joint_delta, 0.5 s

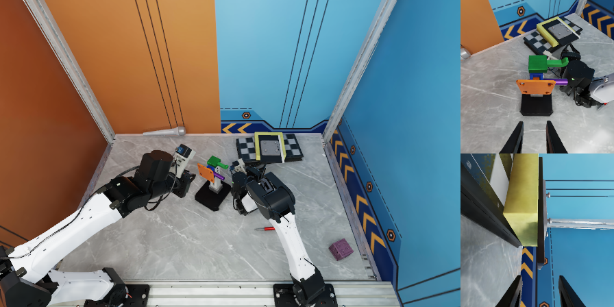R joints 30 139 64 74 71 -89, 487 -213 74, 75 -66 0, 1 1 100, 37. L joints -41 74 70 -34 -6 -4, 302 67 278, 66 -44 -61, -56 -83 0, 24. Camera -126 -66 896, 64 0 -77, 0 -100 0

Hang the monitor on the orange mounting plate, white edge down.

R463510523493448500501 L500500500500500500501
